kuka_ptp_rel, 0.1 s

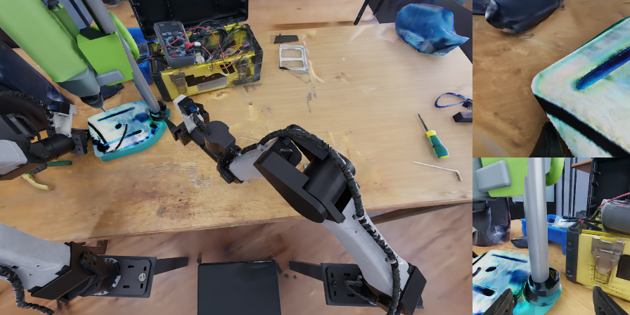R joints 50 148 85 69 2 0, 418 188 102, 66 75 11, 75 -66 0, 72. L joints 36 112 47 17 32 32, 393 489 15, 78 -9 -62, -13 -99 -3, 0. Camera 61 -2 557, 43 2 -90, 3 -100 -1

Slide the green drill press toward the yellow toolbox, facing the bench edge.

R: GRIP(71.2)
L: PTP_REL {A1 -0.10, A2 0.02, A3 0.04, A4 -0.08, A5 0.05, A6 0.08}
